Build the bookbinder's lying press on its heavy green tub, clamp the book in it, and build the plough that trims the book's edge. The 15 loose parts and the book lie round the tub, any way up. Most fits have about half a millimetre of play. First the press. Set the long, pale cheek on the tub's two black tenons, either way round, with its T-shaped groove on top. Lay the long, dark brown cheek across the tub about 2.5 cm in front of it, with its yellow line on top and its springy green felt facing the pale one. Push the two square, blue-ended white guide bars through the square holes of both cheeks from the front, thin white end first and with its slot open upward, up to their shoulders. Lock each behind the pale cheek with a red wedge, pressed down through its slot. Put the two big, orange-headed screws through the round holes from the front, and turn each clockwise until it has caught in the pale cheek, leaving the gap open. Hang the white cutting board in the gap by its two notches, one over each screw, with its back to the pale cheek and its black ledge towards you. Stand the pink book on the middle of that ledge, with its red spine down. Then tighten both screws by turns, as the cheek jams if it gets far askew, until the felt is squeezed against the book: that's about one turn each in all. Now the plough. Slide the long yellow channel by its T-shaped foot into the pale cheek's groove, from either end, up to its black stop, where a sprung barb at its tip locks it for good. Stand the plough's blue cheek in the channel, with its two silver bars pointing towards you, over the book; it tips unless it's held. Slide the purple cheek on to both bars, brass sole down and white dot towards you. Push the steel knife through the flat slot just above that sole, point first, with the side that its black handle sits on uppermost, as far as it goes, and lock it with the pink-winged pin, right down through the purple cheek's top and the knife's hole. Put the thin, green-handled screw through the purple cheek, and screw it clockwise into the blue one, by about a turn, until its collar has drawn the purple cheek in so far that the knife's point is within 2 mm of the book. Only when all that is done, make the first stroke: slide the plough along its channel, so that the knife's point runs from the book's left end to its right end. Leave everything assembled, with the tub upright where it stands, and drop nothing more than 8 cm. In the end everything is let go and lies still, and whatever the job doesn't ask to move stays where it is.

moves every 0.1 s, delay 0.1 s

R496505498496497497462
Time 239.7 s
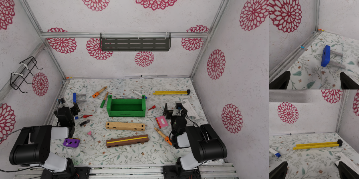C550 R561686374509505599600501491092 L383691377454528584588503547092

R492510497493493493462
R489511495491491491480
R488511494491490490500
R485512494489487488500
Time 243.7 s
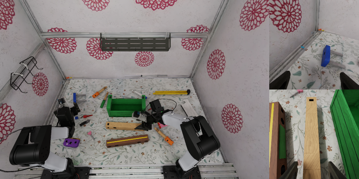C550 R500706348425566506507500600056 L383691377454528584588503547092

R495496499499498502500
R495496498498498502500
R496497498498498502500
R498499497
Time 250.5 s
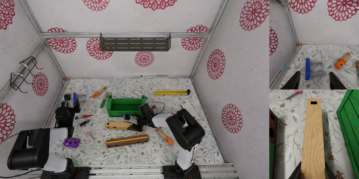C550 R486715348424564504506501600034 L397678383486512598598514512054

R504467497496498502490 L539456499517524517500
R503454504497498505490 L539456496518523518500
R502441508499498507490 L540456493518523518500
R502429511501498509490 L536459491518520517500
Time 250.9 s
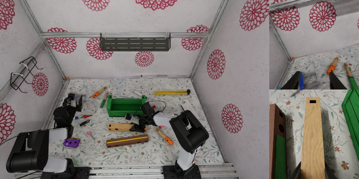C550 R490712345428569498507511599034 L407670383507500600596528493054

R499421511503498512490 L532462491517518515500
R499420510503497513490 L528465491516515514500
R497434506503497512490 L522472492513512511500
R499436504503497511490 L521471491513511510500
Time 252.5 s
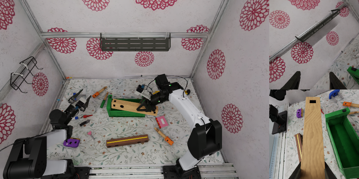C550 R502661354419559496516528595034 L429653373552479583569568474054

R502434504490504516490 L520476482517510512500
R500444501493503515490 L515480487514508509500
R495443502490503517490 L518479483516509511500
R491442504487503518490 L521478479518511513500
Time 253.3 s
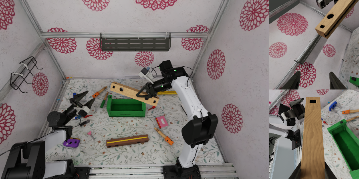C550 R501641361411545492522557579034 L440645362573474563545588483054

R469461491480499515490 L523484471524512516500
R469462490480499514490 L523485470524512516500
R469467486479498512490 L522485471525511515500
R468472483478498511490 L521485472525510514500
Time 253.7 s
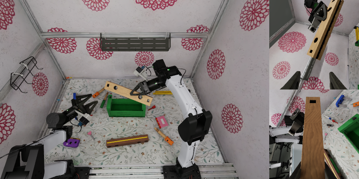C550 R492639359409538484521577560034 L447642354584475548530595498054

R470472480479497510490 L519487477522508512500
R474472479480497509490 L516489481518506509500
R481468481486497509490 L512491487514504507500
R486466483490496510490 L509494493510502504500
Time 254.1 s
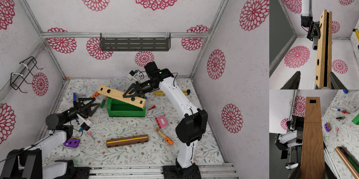C550 R484640355409534475523590538034 L452639347591476535519597516054

R490466483494496510490 L508494496507501503500
R491466484497496510490 L507494497505500501500
R492467484499496510490 L506493498504500501500
R494468486502496511490 L503494500
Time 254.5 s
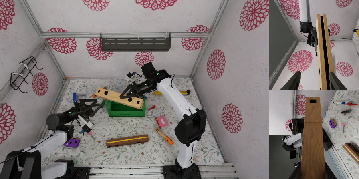C550 R481639352409531472524594526034 L455638344592476531516596524054

R494469488503496510490 L501495502
R493469490504496510490 L501495503
R492469490505496509490 L501495503
R492469491506496509490 L501495503
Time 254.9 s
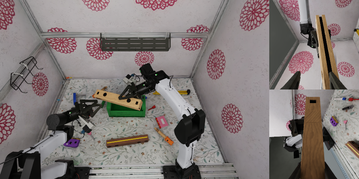C550 R479640350410531470526595520034 L455638344592477530516595525054

R494469493507497510490 L500495502
R496469495508497510490 L500497502
R497470496508497510490 L499498502
R498470496508497510490 L499499502
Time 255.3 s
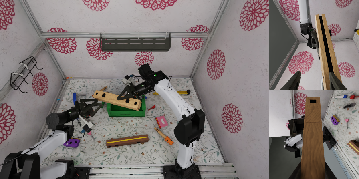C550 R478640350410531469526595518034 L455637344592477530516595525054

R498470496508497510490 L499499502
R498473495508497510490
R499478495506497508490
R500484495504498505490
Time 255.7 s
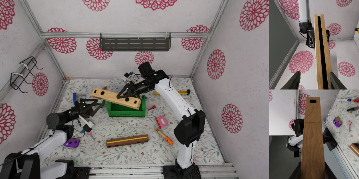C550 R477636350409527469521595523034 L455637344592476531516595525054

R501488495503499503490
R501492495
R501496497
hold
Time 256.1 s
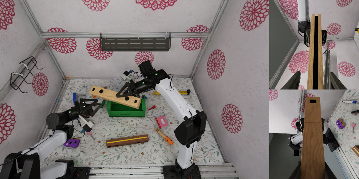C550 R477632349408525469516595526034 L455637345592476531516595525054

R500504501
R500505502
R500505502
R500505502
R500505502
R500505502
R500505502
R500505502
R500505502
R500505502
R500505502
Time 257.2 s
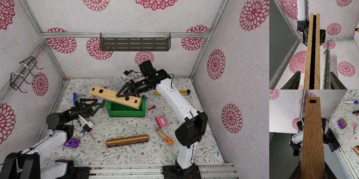C550 R477631348408524468516595526034 L455637345592476531516595525054

R500504502
R500504502
R500503502
R499503502
R499503502 L503502506499499500500
R499502501 L506504512498498500500
R500502501 L514500516499499501500
L521496518
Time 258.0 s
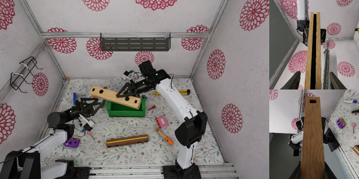C550 R477632348408525469517595526034 L456637346592476531516596524054

L524494515
L523497513
L515502510498497502500
L513503510498498502500
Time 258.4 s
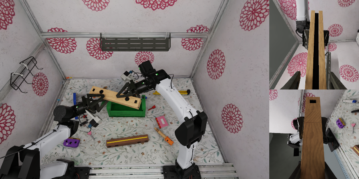C550 R477632348408525468517595526034 L464634349593476529517595525054

L512502509
L511501506
L510501504
L509500504501499501500
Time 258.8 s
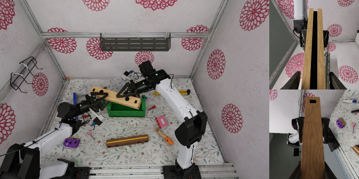C550 R477632348408525468517595526034 L467634351593477530516596523054

L508500503
L505497501502499501500
L504494497503500500500
L503494497503500500500
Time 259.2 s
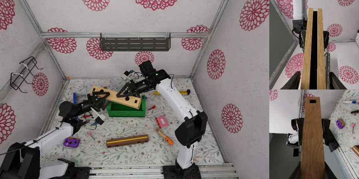C550 R478632349408525469517595526034 L469633352593477530516596524054

L503494496503500500500
L502495497
L502495497
L501495497
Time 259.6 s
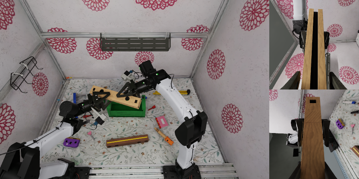C550 R478632349408525469517595526034 L470633351593477530516596524054

L501495497
L501495497
L501495498
L500496499
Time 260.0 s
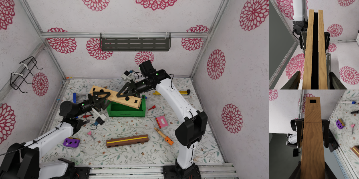C550 R478632349408525469517595527034 L470633351593477530516596525054

L499498499
L499498499
L499497499
L499498499
L499498500
L499498500
L499498500
L499498500
L500498500
hold
L500498500
L499498500
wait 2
L500498499
hold
L500498499501500500460
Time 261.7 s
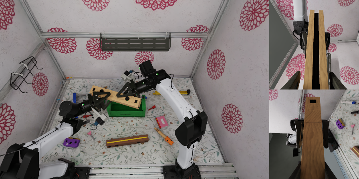C550 R478632349408525469517595527034 L470632351593477530515596525054

L500499500501500500460
R500502500 L500499500501500500464
L500500499500500500466
L500500499500500500466
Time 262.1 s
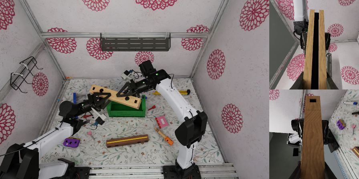C550 R477632349408524469515595527034 L470632351593477530516595526035

L500500500500500500466
hold
hold
hold
hold
hold
hold
hold
hold
hold
hold
R500502500
hold
hold
R500502500
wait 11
R500502500500500500516
R500501500500500500516
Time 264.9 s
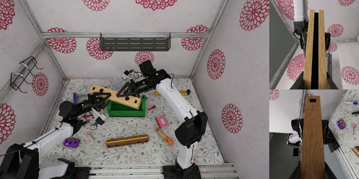C550 R478631349408524469516595527034 L470632351593477529516595526035

R500501500500500500514
R501494507505501504500
R501492508506501505500
R501492508506500505500
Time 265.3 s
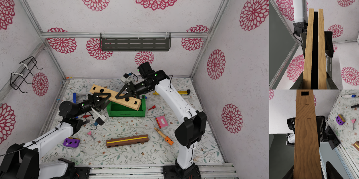C550 R477634347409527467520596521048 L470632350593477529515595527034

R514491512506501504500
R525490516505501503500
R529493520510501503500 L502502507494500500490
R527500520514500503500 L504505513489501501490
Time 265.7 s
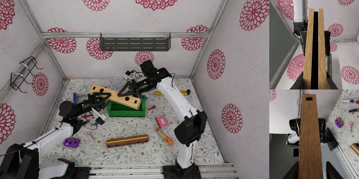C550 R481632351408527470519595526048 L470632351593477530515595526034

R525512517518499501500 L506507521484501502490
R527519520522500499500 L507509527482500502490
R531522527525502497500 L508512534478500503490
R533523532528503496500 L508513539475499504490
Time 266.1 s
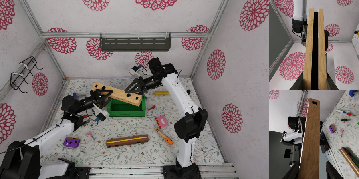C550 R489632357407529477517589542048 L472633357593483532513598515034

R534529532526504493500 L507513540474498504490
R534535531525505491500 L505513538474497504490
R528534525520505490500 L502510531479497502490
R531534523519506487500 L499504530482496501490
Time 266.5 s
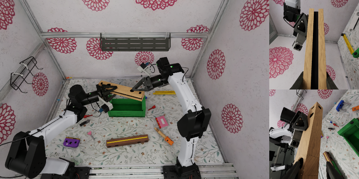C550 R497638366406533488519577561048 L476640367594498533506599488034

R534532523519507485500 L497496530485495500490
R536533522518507484500 L496492530487494500490
R539538522515508482500 L495491531488493500490
R541543522512509481500 L495490530488493499490
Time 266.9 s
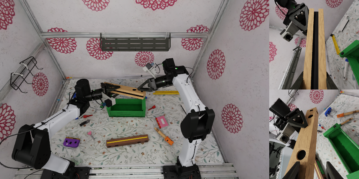C550 R505643373408538500526564572048 L478647373594511533500594466034

R541546521510510480500 L495488531489493499490
R543549519508511479500 L495485530490493499490
R545550517507511478500 L494482530491493498490
R547551516505511477500 L494478529492493498490
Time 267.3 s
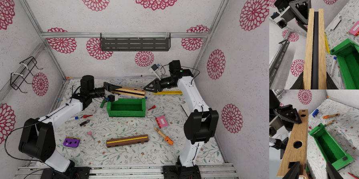C550 R514650379412545514538551577048 L479654378592524531495585447034

R548553513504512477500 L493477529493493497490
R548552511502512478500 L494478527492494497490
R542535512507510483500 L501504513484500499490
R541521515512509484500 L506531507474502502490
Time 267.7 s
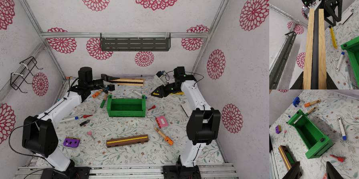C550 R528668382425562522557543570048 L476644388588524541502584446034

R541517514513509485500 L506542505469502504490
R531509512512507488500 L505534500474503503490
R521506507509505493500 L504529497474503502490
R513503503507503496500 L505528496472503502490
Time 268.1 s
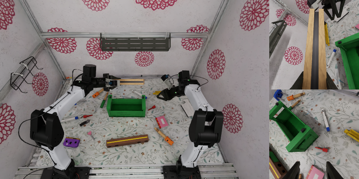C550 R538676385436570532567531567048 L476652393585537537501570429034

R508500501505502498500 L506530496469502502490
R506495503505501498500 L505535494467501503490
R505492504505501499500 L503539489465501503490
R504491503505501499500 L503538486464501503490
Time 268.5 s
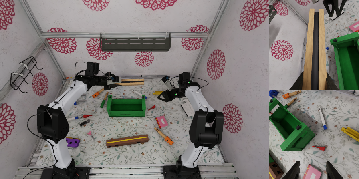C550 R540679385438570534569529566048 L477657395582548531500554416034

R504492502504501499500 L504537484464501503490
R504492501504501499500 L504536481464501503490
R503493501503500500500 L505536478465501503490
R502496501 L507534476468502502490
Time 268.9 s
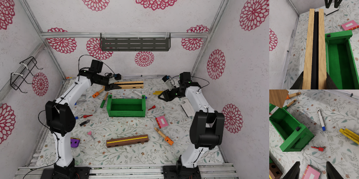C550 R540677385438570537570527567048 L476665396577560520501531405034

L508530476471503500490
L510524479477503499490
L511519483482504497490
L511516485486504496490
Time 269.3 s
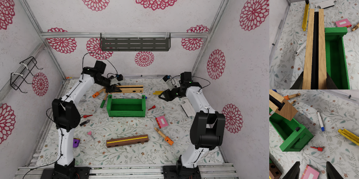C550 R541677385439569537570526567048 L476672395574567510502513401034

L511515487487504495490
L511516488488504495490
L512516490488504495490
L511513489489504495490
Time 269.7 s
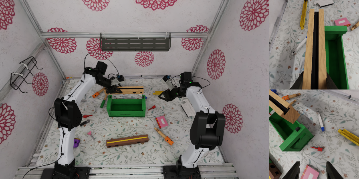C550 R541677385439569537570525567048 L477675395573568508502510400034

L511510488490504495490
L510508486490504495490
L510506486490504494490
L510506487490504494490
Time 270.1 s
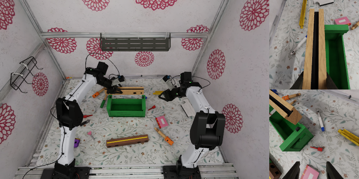C550 R541677385438569537569525567048 L477676395572569507501509400034

L509507487490504494490
L509506487491504494490
L508501488493503493490
L508496491496503493490
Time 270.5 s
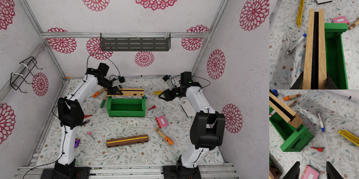C550 R541676386438569537569525567048 L478679394572569503501504400034

R500502499 L506495493497502494490
R500502499 L504495495498502496490
R500502500 L502497497
R500502500 L501498498
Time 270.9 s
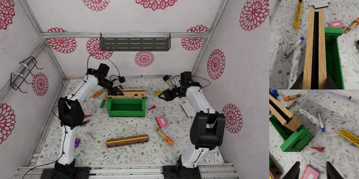C550 R541676386438569537569526567048 L479678392576565499499501400034

R500502500
hold
hold
hold
hold
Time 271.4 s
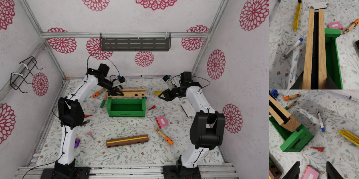C550 R541677386438569537569526567048 L480678391576565498498500400034

hold
L500497500502500501490
L501495499504500502490
L502492498505500502490
L501492499505499502490
L499495501505499502490
L497496504506498502490
